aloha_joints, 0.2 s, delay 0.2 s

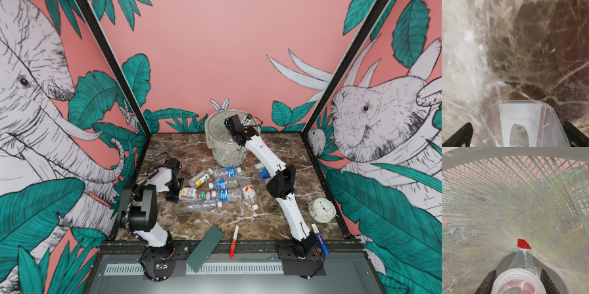R joints 34 140 148 -54 35 54, 563 -55 219, 78 -17 -60, -43 -85 -31, 39. L joints -6 94 55 -50 1 -87, 266 293 25, -1 -2 -100, 100 -10 -1, 84. Camera -101 61 890, 63 -1 -78, -1 -100 0
[-0.103, 1.648, 0.951, -0.878, 0.011, -1.511, 0.93, 0.590, 2.450, 2.584, -0.943, 0.615, 0.948, 0.43]

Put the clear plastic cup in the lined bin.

[-0.100, 1.646, 0.948, -0.894, -0.008, -1.508, 0.94, 0.584, 2.451, 2.586, -0.949, 0.625, 0.964, 0.40]
